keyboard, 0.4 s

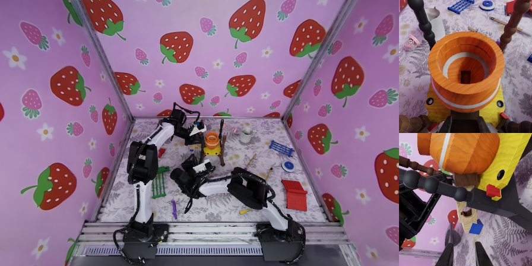R -38 762 464, 15 14 98, 36 92 -18, 22. L 5 723 549, 81 58 3, 3 0 -100, 25. Camera 882, -1 77 64, 100 1 0

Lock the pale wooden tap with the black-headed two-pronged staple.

L> r1 x25
